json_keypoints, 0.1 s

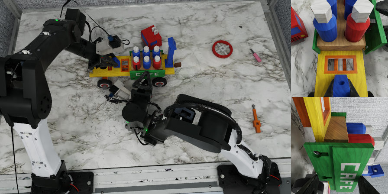R 337 14 84, 96 -27 -2, 2 -1 100, 59. L 405 127 93, -1 -70 -71, -100 1 1, 18. Camera -24 27 790, 38 -1 -93, -5 -100 -1
{"right": {"points": [221.4, 46.6, 86.6, 336.2, 14.3, 44.8, 337.6, 13.7, 124.1]}, "left": {"points": [406.9, 210.8, 178.1, 386.2, 126.9, 92.7, 424.1, 126.5, 92.4]}}

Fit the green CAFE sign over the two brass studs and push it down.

{"right": {"points": [220.3, 47.2, 88.7, 335.3, 14.5, 66.7, 336.1, 14.4, 105.9]}, "left": {"points": [406.9, 210.9, 178.0, 395.2, 126.9, 92.6, 415.2, 126.7, 92.4]}}
